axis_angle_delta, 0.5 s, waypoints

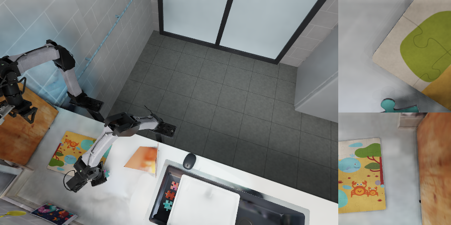R 275 -295 500, 47 1 -88, -1 -100 -2, 92. L 375 73 237, 0 -3 -100, -76 -65 2, 44. Camera 392 458 1323, -41 -15 -90, -34 94 0

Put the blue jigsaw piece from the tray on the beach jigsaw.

right position: 0.0 0.0 0.0
left position: -9.5 -9.5 0.4; rotation: -0.08 -0.15 -0.99 19.1; gripper: 3.9
